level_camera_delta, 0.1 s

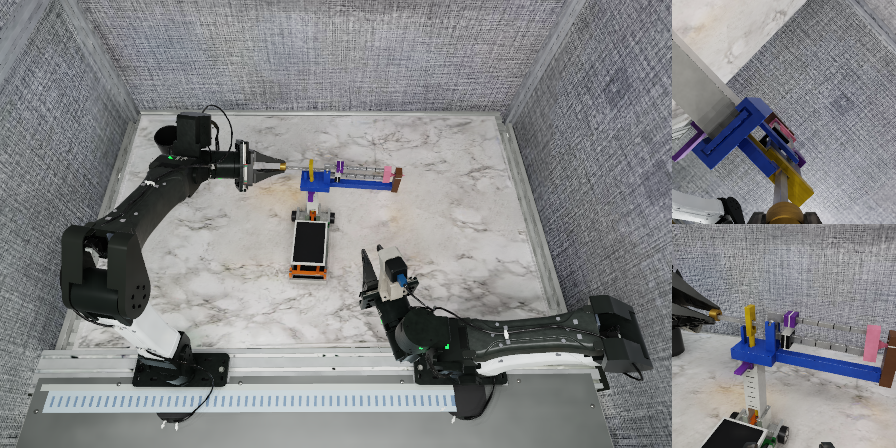R 80 671 310, -30 -2 95, 95 1 30, 28. L -111 691 525, 93 30 21, 6 -69 72, 18. Camera 923, 2 87 48, 100 -2 0

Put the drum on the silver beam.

R500500500500500500501 L501503498499501500482
